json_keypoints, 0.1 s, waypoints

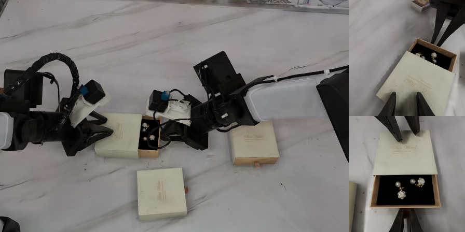R 288 54 28, -2 72 -69, 100 2 0, 10. L 285 187 49, 43 -68 -59, -84 -54 0, 31. Camera -111 9 707, 55 4 -83, 8 -100 1
{"right": {"points": [290.3, -32.8, 110.5, 273.0, 53.6, 27.7, 303.2, 54.3, 27.6]}, "left": {"points": [232.9, 268.3, 120.0, 263.5, 173.4, 48.6, 306.1, 200.4, 48.8]}}

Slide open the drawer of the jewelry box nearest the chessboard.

{"right": {"points": [285.9, -45.4, 111.7, 269.9, 38.3, 26.1, 297.5, 38.5, 25.6]}, "left": {"points": [229.7, 269.2, 123.8, 259.5, 176.7, 49.1, 301.5, 204.5, 48.4]}}
